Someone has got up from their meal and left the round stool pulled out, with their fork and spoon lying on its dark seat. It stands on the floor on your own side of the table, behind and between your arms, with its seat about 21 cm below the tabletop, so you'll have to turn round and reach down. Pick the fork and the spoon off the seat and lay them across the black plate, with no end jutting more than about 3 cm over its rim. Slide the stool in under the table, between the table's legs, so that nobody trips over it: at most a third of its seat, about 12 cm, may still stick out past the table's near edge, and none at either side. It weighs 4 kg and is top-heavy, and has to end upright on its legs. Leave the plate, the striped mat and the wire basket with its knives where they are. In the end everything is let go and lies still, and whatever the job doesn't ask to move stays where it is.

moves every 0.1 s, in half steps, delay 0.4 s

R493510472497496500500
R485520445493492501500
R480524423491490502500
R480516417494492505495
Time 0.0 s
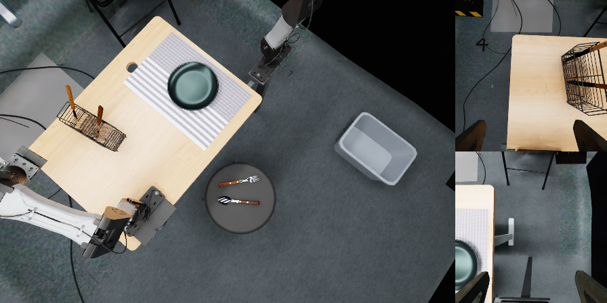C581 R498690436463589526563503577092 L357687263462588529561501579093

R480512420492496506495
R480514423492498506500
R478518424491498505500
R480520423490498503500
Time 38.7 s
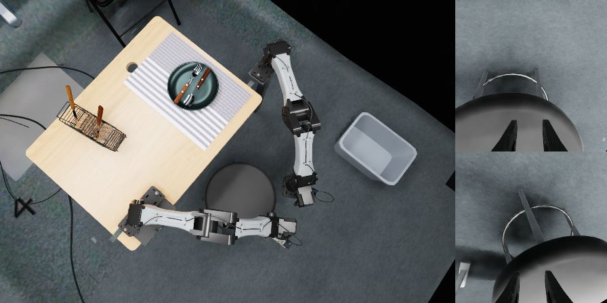C581 R566812251485598486476483404029 L545806207507597475435485425028

L514508470493512495500
L510506471493512498500
L508502472493510498500
L507498474493510498500
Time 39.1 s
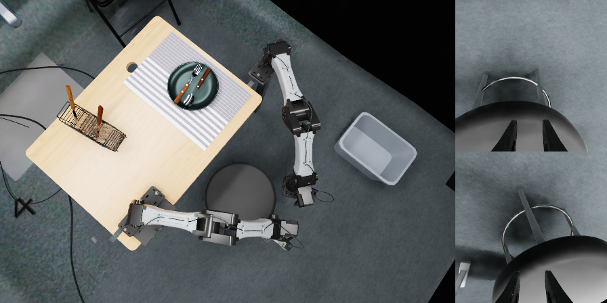C581 R566812251485598486476483404029 L547809205506597475432486428028

L506494476493508498500
L505494478495508497500
L505494478495508497500
L502496477495508497500
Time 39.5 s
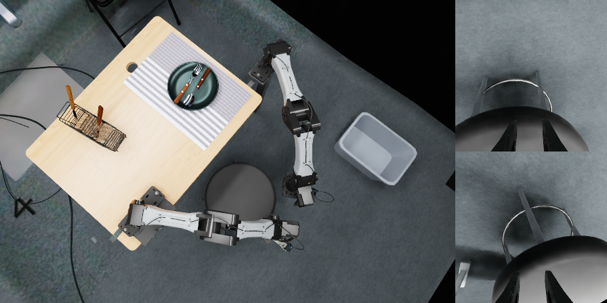C581 R566812251485598486476483404029 L548811204505597475430485430028

L505494481495506497500
L504496486
L506496495
L504498499
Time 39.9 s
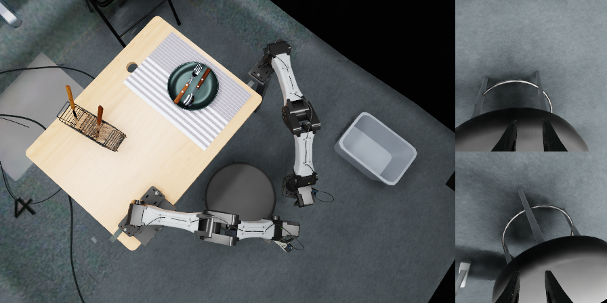C581 R566812251485598486476483404029 L548811203505596474429485431028

hold
hold
hold
hold
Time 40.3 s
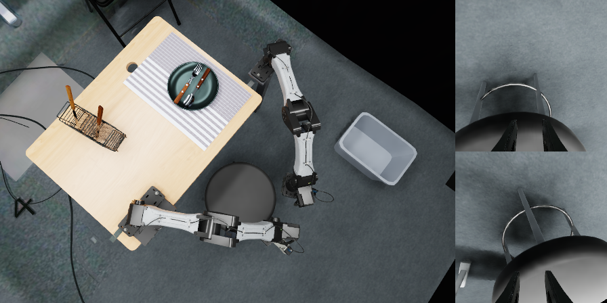C581 R566812251485598486476483404029 L548810200505596472428484433028

R500530500 L500524503
R500558500 L500550503
R501580502 L496576501
R499602508 L491590502
R497600518507500502500 L491574502
R498590517 L498558501
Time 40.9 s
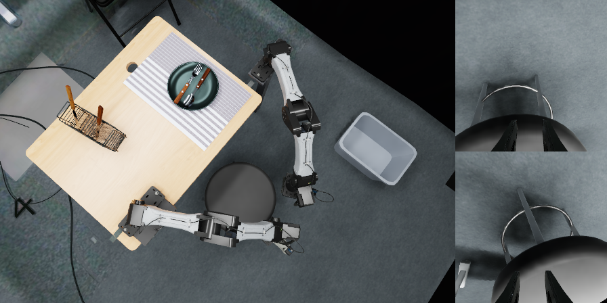C581 R567812250486598484476481405029 L550812200508596471427486433028

R499578508 L506542501
R501558504 L510524499
R486546509 L498512507
R476536509 L490502513
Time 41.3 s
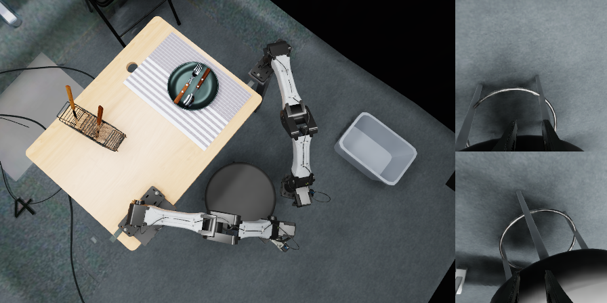C581 R566823251485598485476482405029 L547827201505596472428484433028

R474532506 L489500515
R472530507 L480494517
R476530509 L478490521504498507500
R481528508 L475490523502498509500
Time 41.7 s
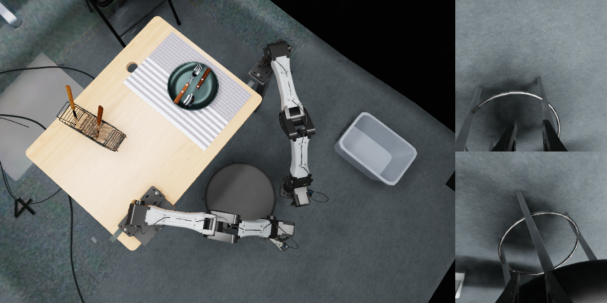C581 R566826250486598484476481405029 L549830200507596471427485433028

R485528513 L479490525504496507500
R482528513 L478490529504496507500
R476526512 L476490533504494507500
R471526512 L475490536505494509500
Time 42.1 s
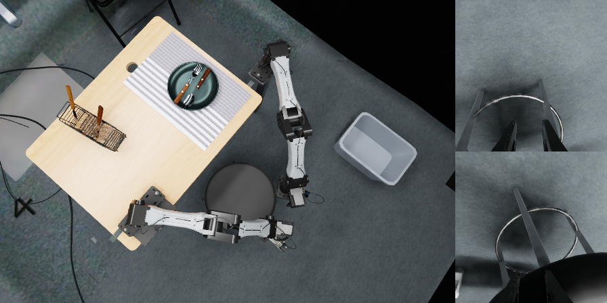C581 R562826249486598484475481405029 L549831200509595470426486435028

R471526512 L477492538505494509500
R471526512504504502500 L481494537505492509500
R471524512504504505500 L481496537505492509500
R471524512504504505500 L482496538506492508500
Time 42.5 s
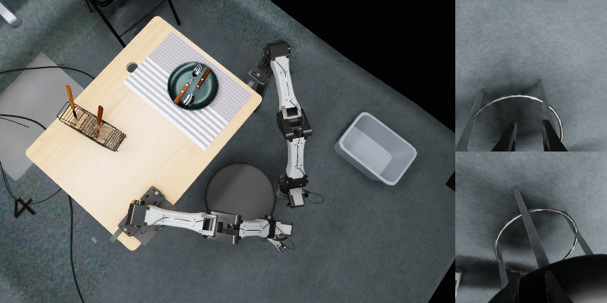C581 R563826249487598484477481404029 L548830199509595469425486436028

R471524512504504505500 L482496538506492508500
R471524512504504505500 L482496538508492509500
R471524512502504506500 L485500536506492508500
R473522512502506506500 L489504530508494506500
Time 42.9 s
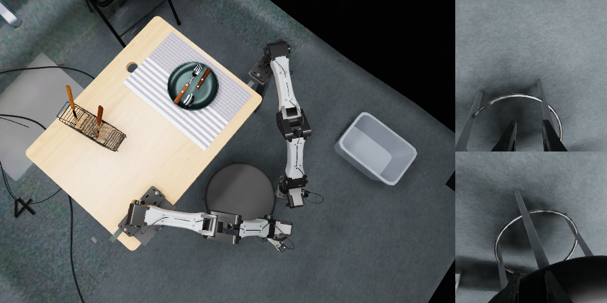C581 R563827249488598484477482404029 L547829199509594468424486436028

R473522512504506507500 L488506526508494506500
R473522515504506507500 L489508527508494506500
R473520515504504507500 L489506527508494506500
R466522518506506508500 L482506531512494508500
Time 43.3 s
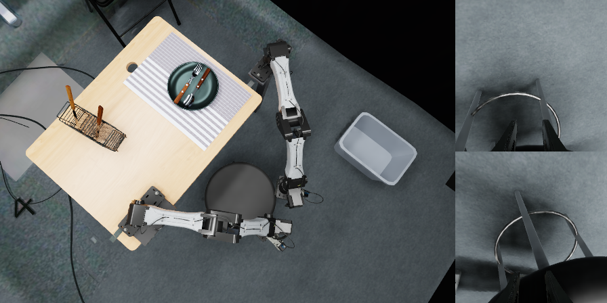C581 R563827248489598483478481404029 L547828200508594467425484436028

R458522522509506508500 L474506535515494511500
R449520527511506509500 L464508541523496515500
R442518530511504509500 L456508547529496520500
R427518540515504508500 L444510555535498523500
R415514548519506510500 L435510560536500525500
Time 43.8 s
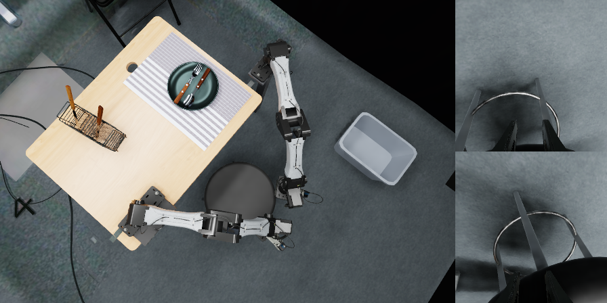C581 R562827248489598483477481404029 L545828201506595468425483436028

R400500542517506511500 L424510561535500526500
R390488537517508511500 L416510565534502529500
R385484537516506513500 L410508567535502526500
R383482535510506512500 L407508567532504520500
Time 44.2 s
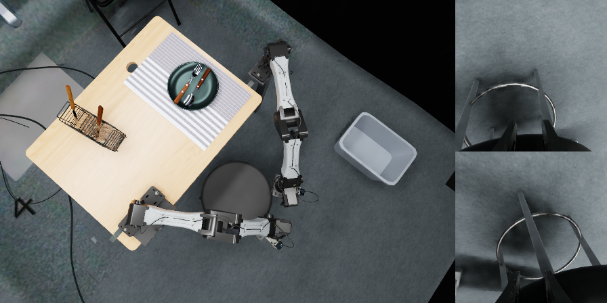C581 R558830252490599488478486403029 L540827204498597475427482434028

R394480529505504512500 L418506564531502516500
R400476524502504512500 L424504561529502507500
R403474518499502511500 L425500560530502498500
R415470511498500510500 L432492556530502496500
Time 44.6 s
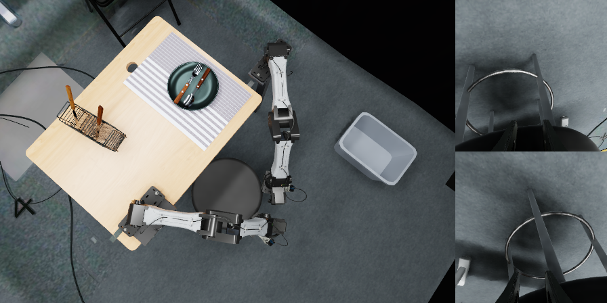C581 R544832260488599499476496403029 L525828211482598488429479433028

R412468511500500513500 L428490557532500494500
R411466512502498514500 L424492559531500490500
R417466507501498517500 L424492556529500491500
R413464505501498517500 L417492556529500497500
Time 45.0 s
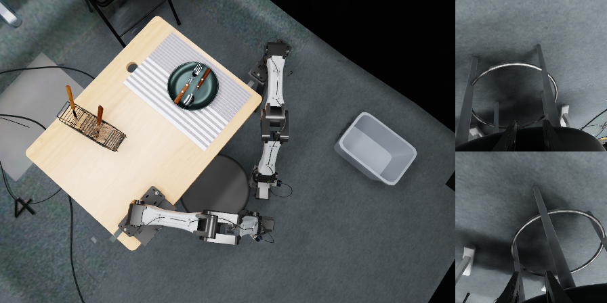C581 R532833266486599502475498403029 L514829216481598497428484432028

R410462505503498519500 L414494559528498500500
R416462502503498519500 L417494556527498504500
R411462506503498519500 L409494560526498509500
R414464507503498519500 L408496561526498512500
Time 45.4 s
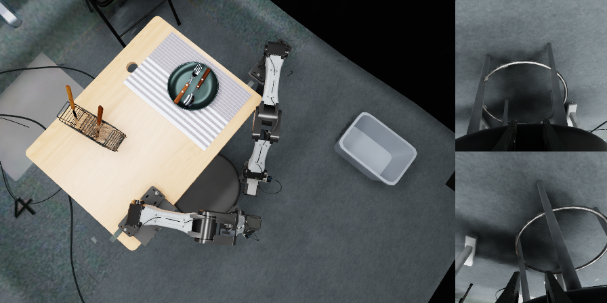C581 R520833271483598506475502403029 L504828221489599504427495432028

R421464506503496519500 L412496560526498515500
R444466495500496516500 L431496552522498513500
R454466492499494514500 L440494550520500512500
R462468485499494511500 L448494544519500510500
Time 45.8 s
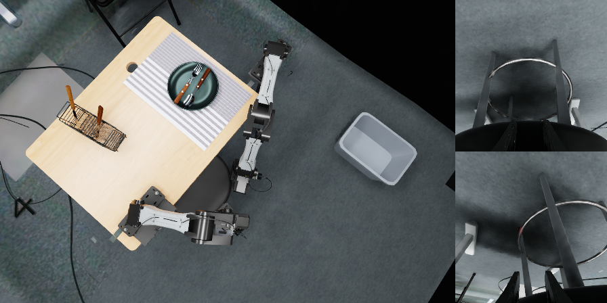C581 R508833276477597510474504404029 L493828226490599510426500432028

R466468484498494510500 L448494541519502510500
R465468483498496510500 L447494542519502510500
R466468481496496511500 L448494541519500510500
R469468479496498511500 L448494541519500510500
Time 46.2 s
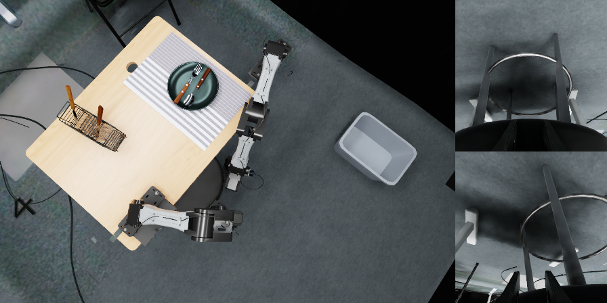C581 R499833280472595514473507404029 L485828230485598514427499431028

R472470479495498509500 L451494538519500510500
R475470476495498509500 L451494538519500510500
R475472476495496509500 L451494538517500511500
R478472474494496508500 L454494536516500510500
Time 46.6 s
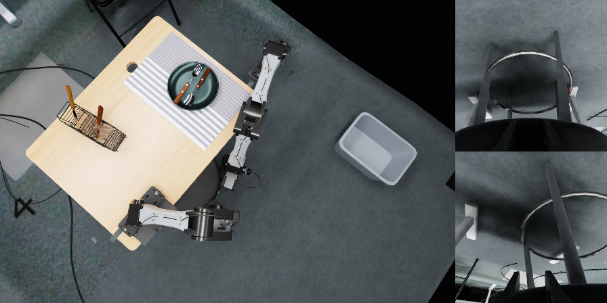C581 R495832282470594516474508404029 L481828232484597516427499432028

R483472473495496507500 L459494535516502510500
R487474472494498505500 L462494532516502510500
R490472469492498506500 L465494530515502508500
R491474468491498505500 L466494528515502508500
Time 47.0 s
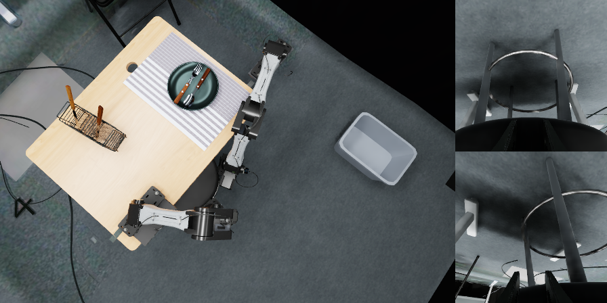C581 R492832283468593517474509404029 L479828233483597517427500431028

R491474468491498505500 L466494528515502508500
R493474470493498504500 L466494528515502508500
R493474470493498504500 L466494528515502508500
R493476470493498504500 L466494528515502508500
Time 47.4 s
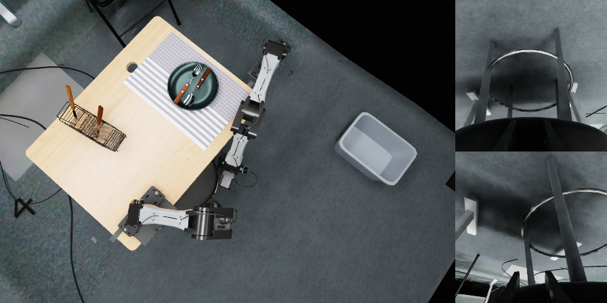C581 R491832283468593518474509404029 L478828233483597517427499431028

R493476470493498504500 L466494528515502508500
R494480474493498504500 L469494528515502508500
R498484478494498502500 L473496527514502507500
R501486486 L478496524512502505500
R505492491 L484496521511500504500
R507498499 L489498517511500504500
R511504504 L492498515510500502500
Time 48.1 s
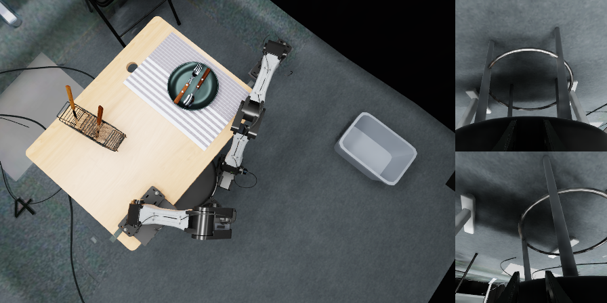C581 R490830281466593516475507404029 L476827234482597519427499431028

R511506507 L493498514507500502500
R511506507 L493498514507500502500
R533512517 L514500498510500499500
R554516528500500497500 L534500485512502498500
